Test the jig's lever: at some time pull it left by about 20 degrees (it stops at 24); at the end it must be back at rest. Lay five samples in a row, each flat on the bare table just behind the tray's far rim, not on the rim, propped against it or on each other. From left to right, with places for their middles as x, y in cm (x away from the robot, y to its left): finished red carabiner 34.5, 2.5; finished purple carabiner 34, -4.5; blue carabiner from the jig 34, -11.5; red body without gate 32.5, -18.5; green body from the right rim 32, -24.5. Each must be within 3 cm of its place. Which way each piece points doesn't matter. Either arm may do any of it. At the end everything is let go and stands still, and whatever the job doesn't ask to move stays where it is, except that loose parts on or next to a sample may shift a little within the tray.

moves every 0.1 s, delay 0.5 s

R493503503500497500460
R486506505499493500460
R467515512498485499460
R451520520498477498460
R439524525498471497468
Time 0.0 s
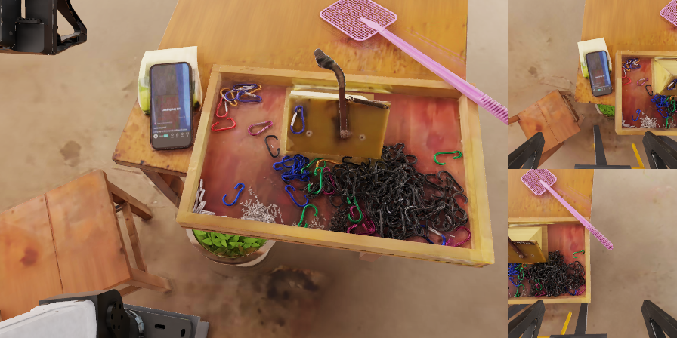C566 R580567292508588547599500484095 L442566313507587548599499488095

R437524529500469496488
R437526532501468496500
R436528533501467496500
R435527534501467495500
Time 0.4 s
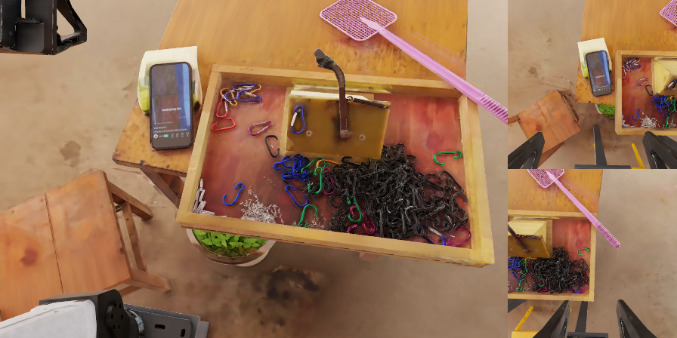C566 R574571294503590544600500493036 L442566313507587548599499488095

R434527534502466495500
R433527533502466495500
R432526533503465496500
R430524534504464497500
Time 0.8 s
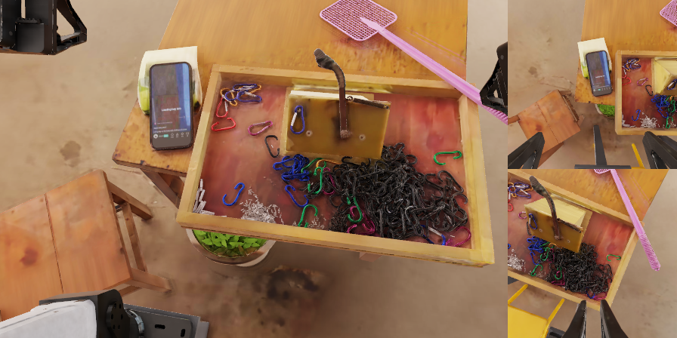C566 R552580300490592538596499528015 L442566313507587548599499488095

R429521534505464498500
R427521532506463498500
R426522530505462498500
R426524528505462498500
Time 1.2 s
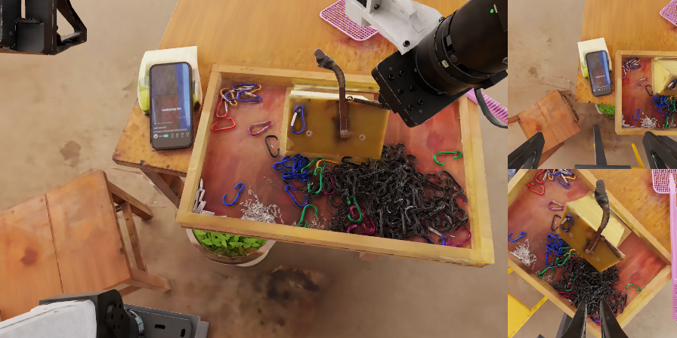C566 R531592308483595528580496560015 L442566313507587548599499488095

R427526527504461498500
R432530523502463498500
R437532519501465497500
R457542508496474496500
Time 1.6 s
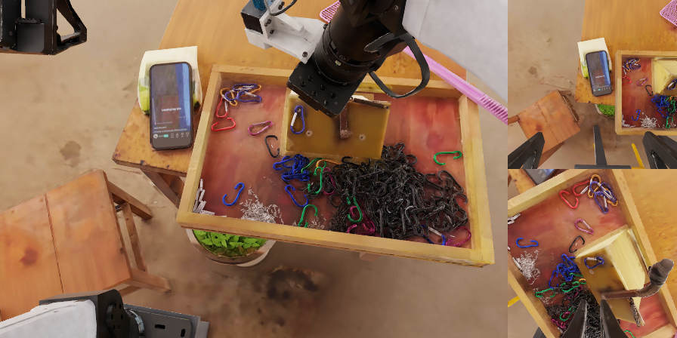C566 R510603317479596521553493584015 L442566313507587548599499488095

R475551499491482494500
R491546493489490494500
R496537493490494496500
R497520492493496498500
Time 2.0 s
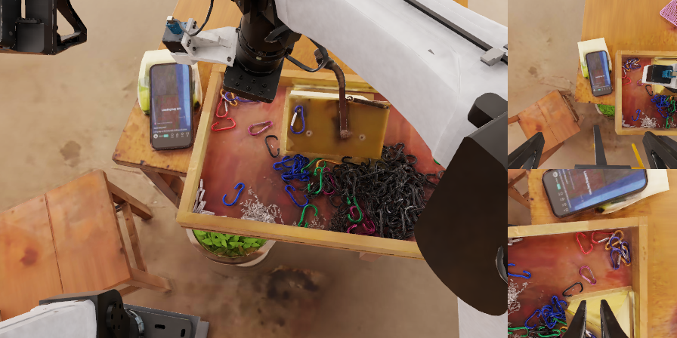C566 R487613328476596516520488597015 L442566313507587548599499488095

R496506493496497500500
R495500495498497501500
R495500495498498501500
R496500495498498501500
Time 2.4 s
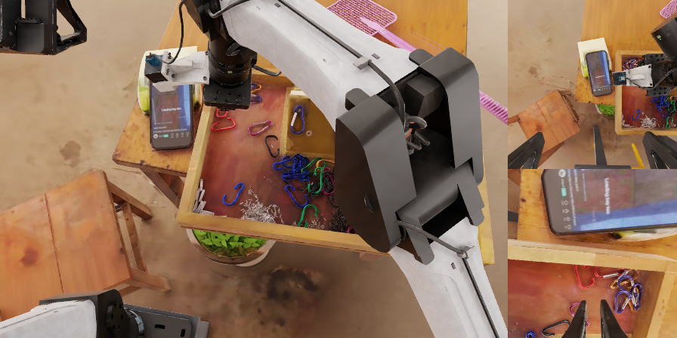C566 R480628331480598507503493600015 L442566313507587548599499488095

R496500495498498501500
R496500495498498501500
R496500495498498501500
R496501495498498501500
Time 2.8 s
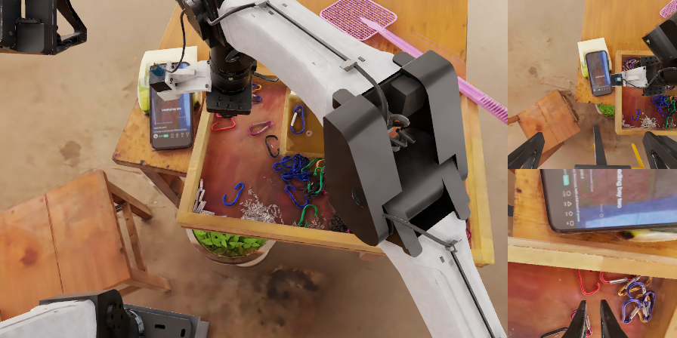C566 R480631330482598504501496600015 L442566313507587548599499488095

R496500495498498501500
R496500496
R496500496
R496501497
R497501497
R497501497
R497501497
R497501497
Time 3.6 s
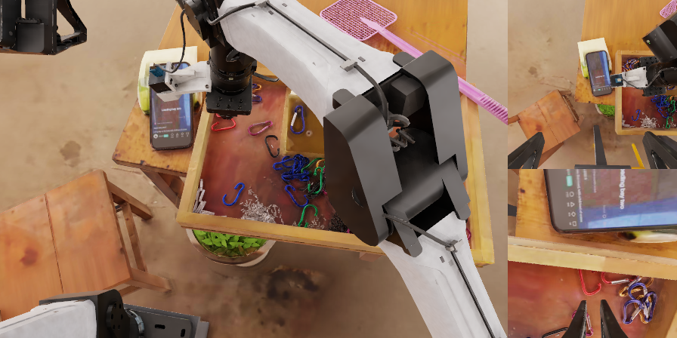C566 R480631330481598503500497600015 L442566313507587548599499488095

R497501497
R497502497
R497502497
R498503498
R500503499
R500503499
R500503500
R500503500
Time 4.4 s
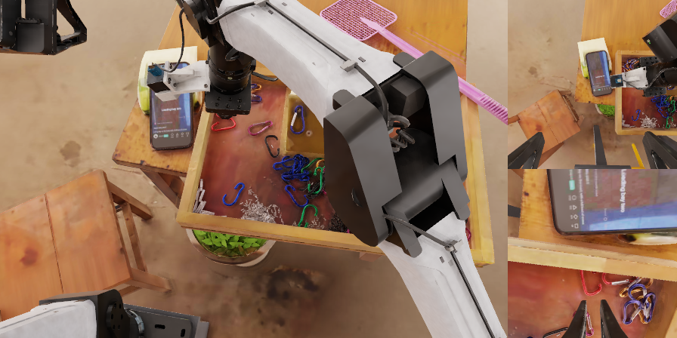C566 R479630329480598503500497600015 L442566313507587548599499488095

R500503500
R500503499
R501503499
R500503499
R501503499
R500503499
R500510496497500499500
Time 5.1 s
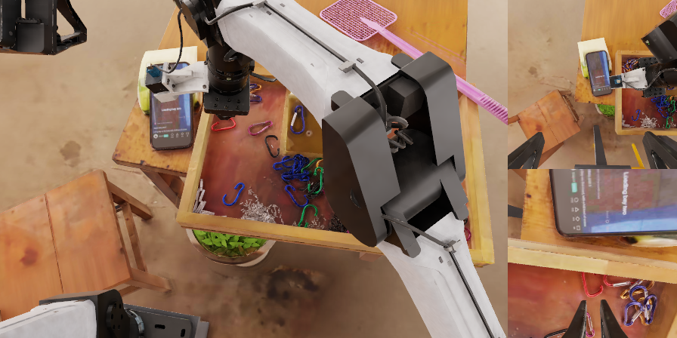C566 R479631329480598503499497600015 L442566313507587548599499488095

R500518493496499498500
R499524491495499497500
R499527491494499496500
R500524492495499497500
R501520495496500497500
R502513498
R502511498498500499500
R502510498
R502510498
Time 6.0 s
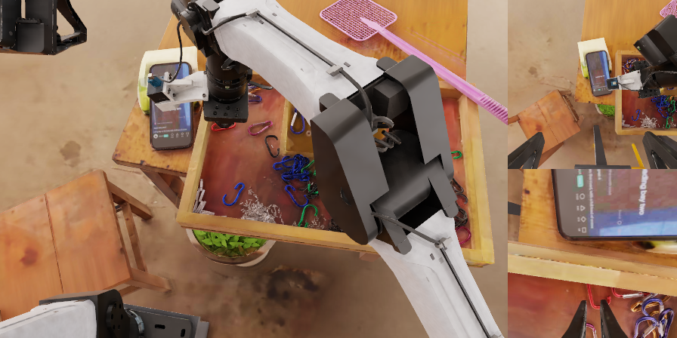C566 R478636327483598498498501600015 L442566313507587548599499488095

R502510498
R502510498
R502510498
R502510498
R502510498
R502510498
R502510498
R502510498
R502510498
R502510498
R501509498
R501510498
R502512498
R501512498498500498485
R502512498498500498485
R502512497497501498500
R503512497498501498500
R503512497498501498500
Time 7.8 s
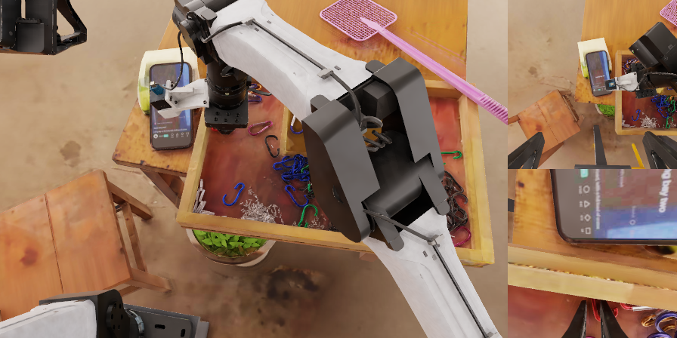C566 R478639326484599497498503600015 L442566313507587548599499488095

R503512497498500498500
R503512497498500498498
R503512497498501498498
R503503497499500499498
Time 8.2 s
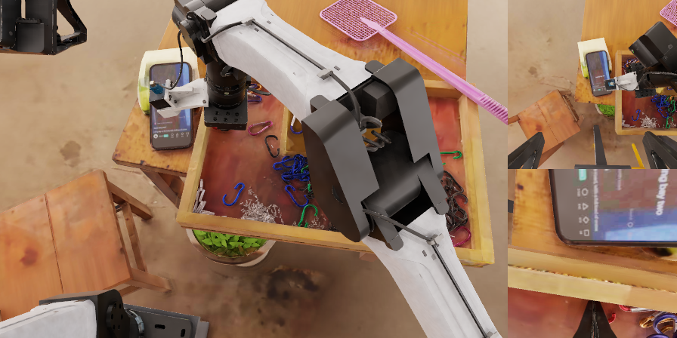C566 R478639327483599497498503600003 L442566313507587548599499488095

R503495497500500500498
R502472497504500502498
R502448497508500505498
R505423501511505508498
R505397508515510511498
R512387522516524513498
R520391529513536513498
R532413537508548512498 L504506503500500500460
R543433539503556511498 L508513506499500500460
R553452537500560509498 L519530514498498501460
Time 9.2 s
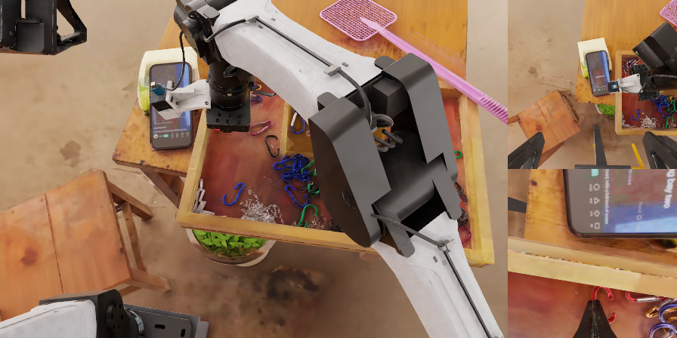C566 R479634325482598498498502600003 L442566313507587548599499488095

R556463536500561508498 L529541521499498502460
R561477533499559507498 L536551529499496502468
R565483532500557506498 L537553536501494503487
R569489531501555505498 L538553543502492503500
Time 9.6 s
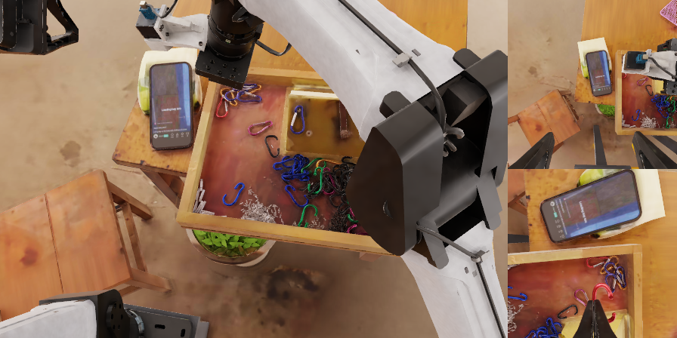C566 R482611334473595515529493596003 L442567313507588547599499488066

R572492531503553505498 L540555545502491503500
R570498531504550504498 L541554545503491502500
R567501531505548503498 L542553545503491502500
R555506528505540502498 L538552540502492502500
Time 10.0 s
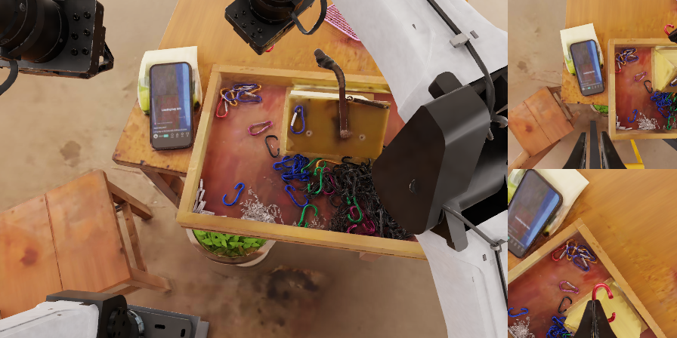C566 R497606345479595524575500566003 L453582317507591540599499485015

R544519524502533500498 L534552536500493503500
R531536517498523498498 L521550525497494504500
R522544513495517497498 L512546518495496505500
R514535510497511496498 L505532514496497505500
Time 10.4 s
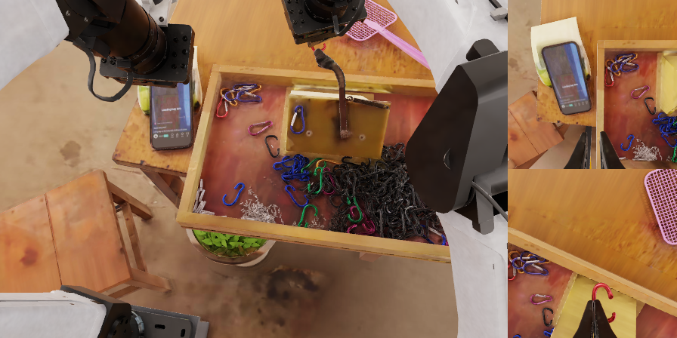C566 R518614351490597524597505522003 L467603327502594535599503487014

R510523511499508496498 L503521511497498504500
R508504513503505497498 L503508509
R508493513505504497498 L502501506
R508486509505504497498 L501498505
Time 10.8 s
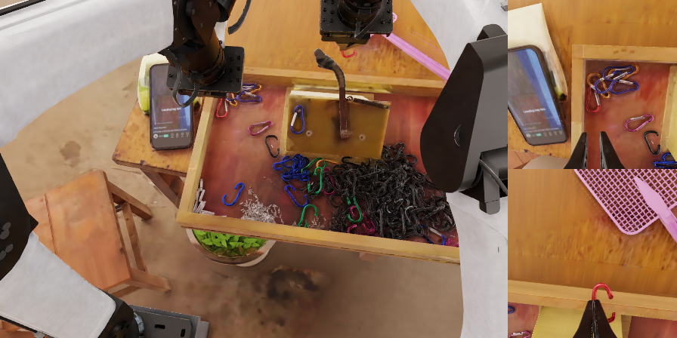C566 R531626356497598520600505493003 L477623334497596528599506491014

R508483507505504497498 L501497504
R509483507505504497498 L501497504
R509483507505503497498 L501497504
R509483507505503497498 L501498504
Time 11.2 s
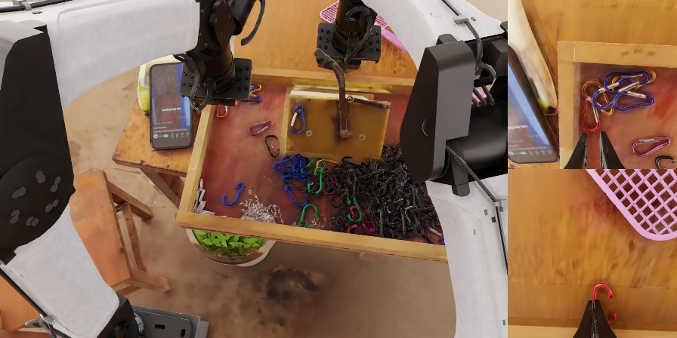C566 R531641356499599512599502488003 L477631336494597523599508492014

R508483507505503497498 L501498504
R508483507505503497498 L501498504
R509483507505503497498 L501498504
R509483507505503497498 L501497504
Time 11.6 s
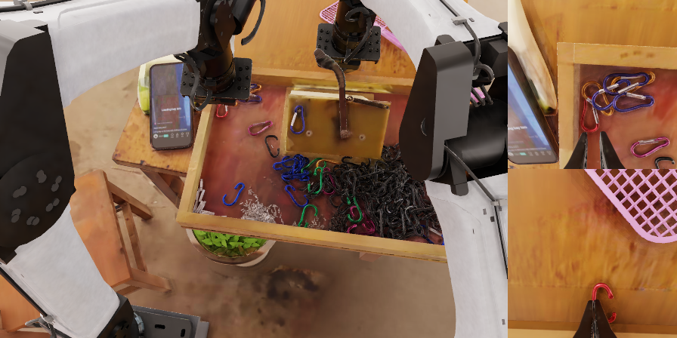C566 R531642356499599512599502487003 L477631336494597523599508492014

R509483507505503497498 L501498503
R508483507505503497498
R508483507505503497498 L499502499
R507484507505503498498 L499502498
R506484507504503498498 L499501498
R506484507504503498498
R506484507504502498498
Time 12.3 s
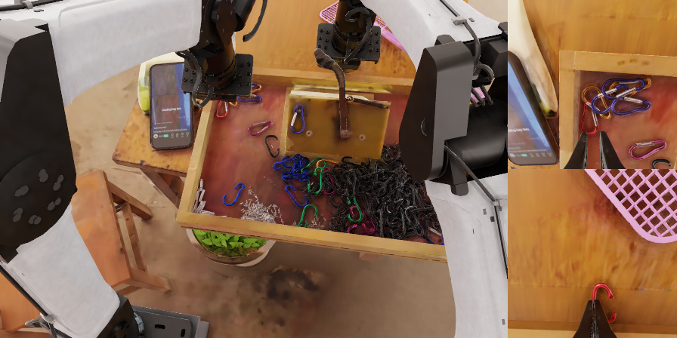C566 R531642356499599512599502487003 L478630338493597525599509492014

R506486505504502498498
R506487504503502498498
R506488504503502498498
R506487504503502498498
